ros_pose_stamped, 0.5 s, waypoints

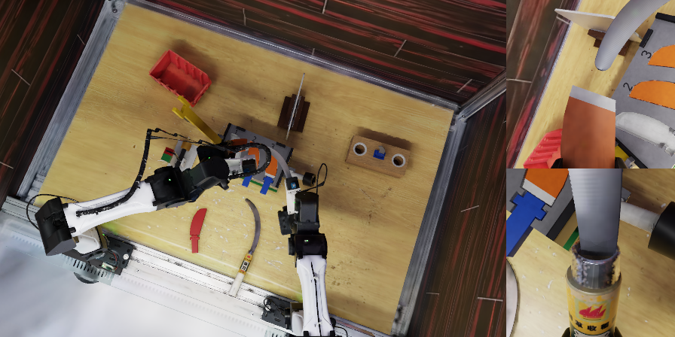R 278 -186 113, 43 26 -86, 51 -86 0, 23. L 345 18 238, 76 -20 -62, -64 -41 -65, 31. Camera 69 -144 1469, 20 7 -98, 33 -94 0
right_pose: {position: {x: 0.2777, y: -0.1865, z: 0.1133}, orientation: {x: -0.930, y: -0.256, z: -0.253, w: 0.070}}
right_gripper: {position: 0.0226}
left_pose: {position: {x: 0.3452, y: 0.0179, z: 0.2381}, orientation: {x: -0.734, y: 0.519, z: -0.410, w: 0.154}}
left_gripper: {position: 0.0309}

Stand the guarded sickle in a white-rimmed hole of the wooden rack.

right_gripper: {position: 0.0000}
left_pose: {position: {x: 0.3466, y: 0.0130, z: 0.2401}, orientation: {x: -0.729, y: 0.528, z: -0.409, w: 0.151}}
left_gripper: {position: 0.0000}
